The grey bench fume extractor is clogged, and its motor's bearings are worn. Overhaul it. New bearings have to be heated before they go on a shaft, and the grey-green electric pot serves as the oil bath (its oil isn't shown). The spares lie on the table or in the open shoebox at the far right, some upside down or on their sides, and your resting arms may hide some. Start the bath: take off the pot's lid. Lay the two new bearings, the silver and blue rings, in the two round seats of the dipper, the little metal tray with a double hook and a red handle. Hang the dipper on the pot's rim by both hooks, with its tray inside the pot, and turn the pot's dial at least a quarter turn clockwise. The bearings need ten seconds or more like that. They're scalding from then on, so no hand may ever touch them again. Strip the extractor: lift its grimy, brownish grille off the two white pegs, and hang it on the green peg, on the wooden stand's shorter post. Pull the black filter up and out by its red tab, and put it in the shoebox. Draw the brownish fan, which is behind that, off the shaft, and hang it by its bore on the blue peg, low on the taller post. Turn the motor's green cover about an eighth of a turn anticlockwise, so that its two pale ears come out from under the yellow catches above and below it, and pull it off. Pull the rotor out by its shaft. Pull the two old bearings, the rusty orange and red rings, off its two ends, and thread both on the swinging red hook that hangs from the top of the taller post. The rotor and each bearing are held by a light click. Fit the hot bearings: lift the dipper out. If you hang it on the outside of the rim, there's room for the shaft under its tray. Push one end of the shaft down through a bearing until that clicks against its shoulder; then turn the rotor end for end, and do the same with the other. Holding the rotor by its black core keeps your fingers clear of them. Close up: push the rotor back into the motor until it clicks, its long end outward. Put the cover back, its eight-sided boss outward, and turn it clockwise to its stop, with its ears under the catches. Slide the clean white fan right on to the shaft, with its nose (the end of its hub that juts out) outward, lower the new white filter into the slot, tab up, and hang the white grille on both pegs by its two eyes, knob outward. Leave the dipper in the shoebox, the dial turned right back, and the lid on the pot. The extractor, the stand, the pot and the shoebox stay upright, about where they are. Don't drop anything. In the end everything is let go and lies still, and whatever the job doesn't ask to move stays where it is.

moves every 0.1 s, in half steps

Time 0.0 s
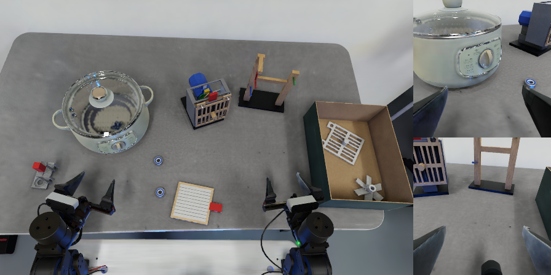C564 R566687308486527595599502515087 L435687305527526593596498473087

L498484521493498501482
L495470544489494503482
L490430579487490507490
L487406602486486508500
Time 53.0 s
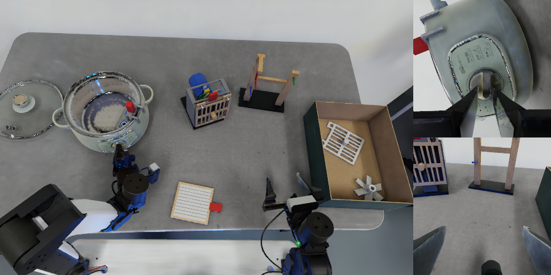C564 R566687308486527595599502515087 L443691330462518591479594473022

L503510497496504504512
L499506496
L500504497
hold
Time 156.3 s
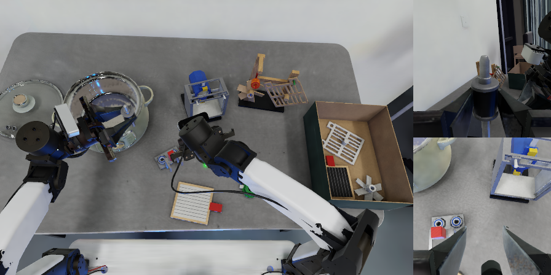C564 R499669327479579558591495540039 L465638330586495550550513414026

R425542428473476495500
R436538440477480497500
R461534471484488498500
R476534493492494500500
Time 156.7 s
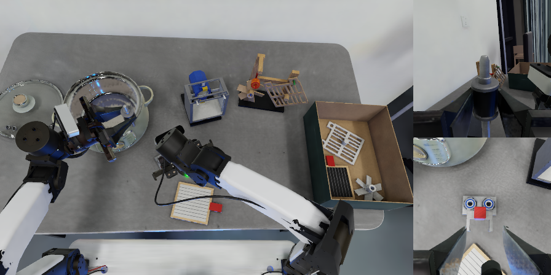C564 R488676318475586544586499551039 L464638330586495550550512414026

R487528507
R490524513
R493514507
R497506503
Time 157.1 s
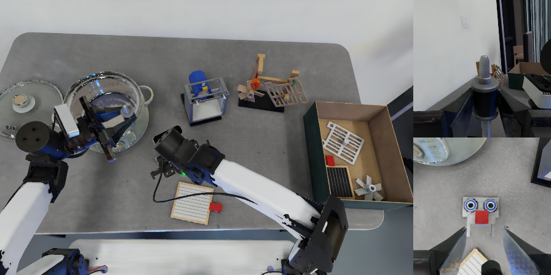C564 R487680320475586543586500551039 L464638330586495550550512414026

hold
hold
R494508503499498499500
R489512508500494497500
R488520514
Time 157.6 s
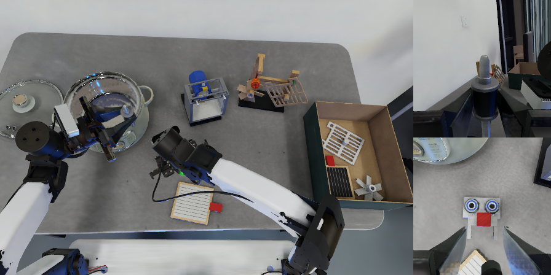C564 R486682320475587543585499553039 L464638330586495550550512414026

R490522515
R490524515
R491528514
R493524513
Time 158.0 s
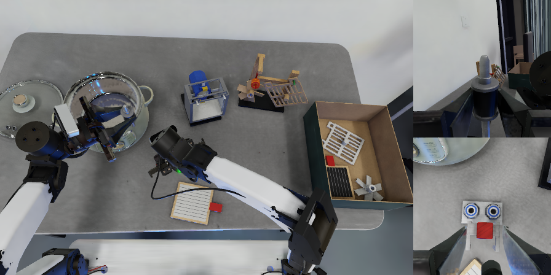C564 R484686323474587543585499553039 L464638330586495550550512414026

R494518511
R496510507
R497508503
R499504501
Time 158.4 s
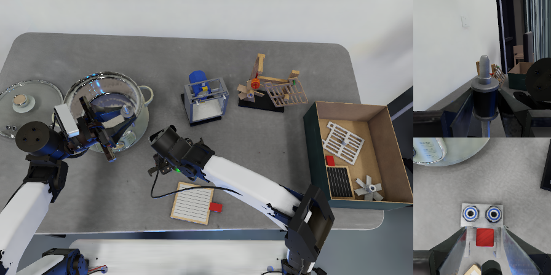C564 R483688324474587543585499553039 L464638330586495550550512414026

hold
R500502500500500500460
R500502500500500500460
R500502500500500500474
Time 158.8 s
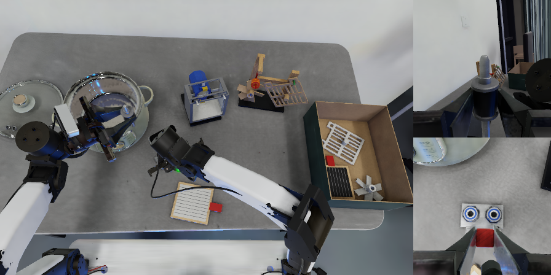C564 R483688324474587543585499553018 L464638330586495550550512414026

R500502500500500500483
R500502500500500500483
R500502500500500500483
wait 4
R501480499
R501460499
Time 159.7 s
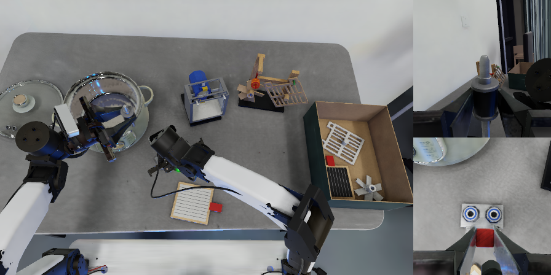C564 R483687324475587542585499553018 L464638330586495550550512414026

R507434499
R508418500501496501490
R537410492507478502490
R565406487511462500490
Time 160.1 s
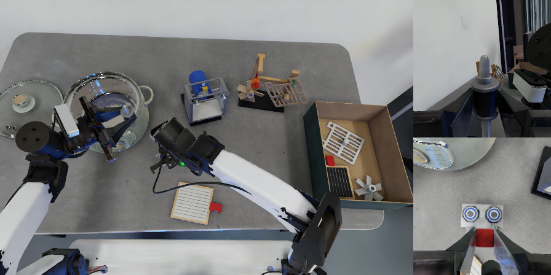C564 R487675323471587541580498560018 L464638330586495550550512414026

R580402482514452500490 L527508499500510500490
R581406483516448499490 L555518497500518500490
R571416481516452499490 L591530493500532500490
R561424480511454500490 L613534491503540500490
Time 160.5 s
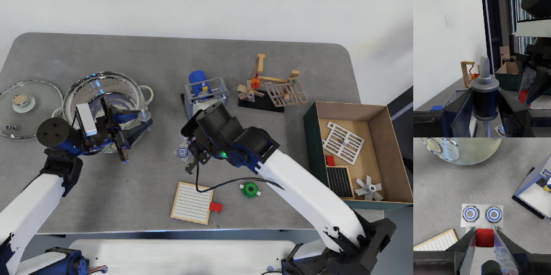C564 R503659321461584538561493579018 L477643329593496537537511408026

R543444484508466500490 L619536491503544500490
R526456486507476502490 L615534489503542500490
R510472490506486503490 L589524492504530499490
R502480493504492504490 L569516494504520499490
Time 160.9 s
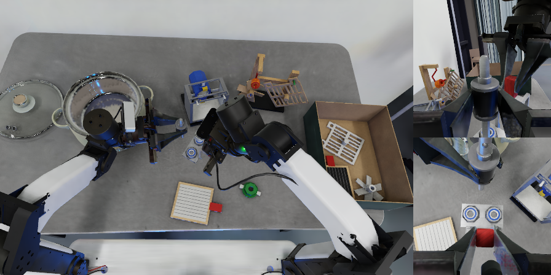C564 R508654319457583535550490586018 L496649327599495514514510402026

R497482497503496506490 L554506501504510499490
R497484497 L549504505
R497484497 L539504509
R497484497 L534504509
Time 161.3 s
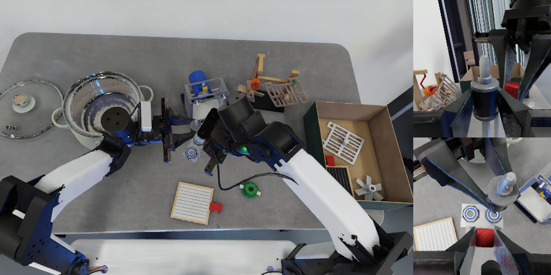C564 R508654319456583534549490587018 L505650327599495510510512401026

R497486497 L521504507
R497490500 L510504504
R499494501 L503502506
L503502506
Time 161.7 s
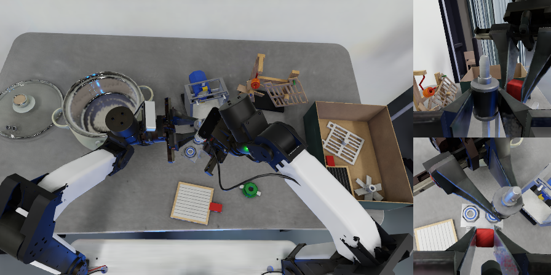C564 R508652319455582535549490587018 L506650328599495510511512401026

L503504503
L503504503
L503502503
hold
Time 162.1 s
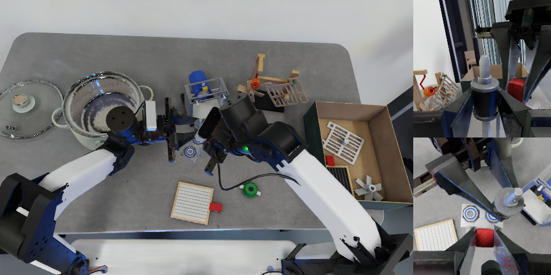C564 R508652319455582535549490587018 L506650328599495511511512401026

hold
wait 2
L500506500499500504490
L499512499498500507490
L499516499498502507490
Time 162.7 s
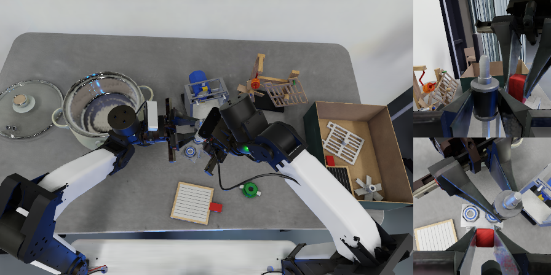C564 R508652319455582535549490587018 L507652328599498511511511401026

L499514499
L499514499
L499516501
L497516500
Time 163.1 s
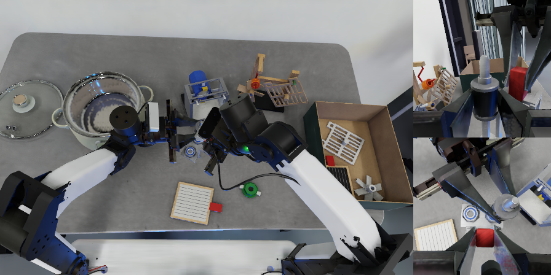C564 R508652319455582535549490587018 L507655329599499511511511401026

L497516500
L497516500
L497516500
L496516499
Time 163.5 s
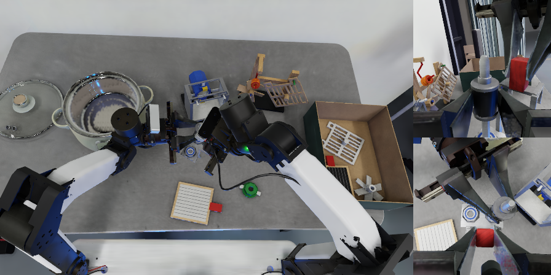C564 R508652319455582535549490587018 L507658329599499511511511401026

L496516499
L497518500
L497518500
L499512499
